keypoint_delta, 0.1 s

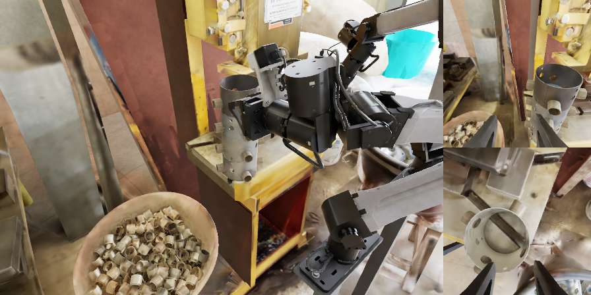R 367 442 909, -37 91 19, 53 4 84, 44. L 29 251 484, -56 13 82, 83 1 56, 43. Camera 568, -3 59 80, 100 5 0

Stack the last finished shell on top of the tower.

R495510504517507476524512481 L500500500504500503496500498
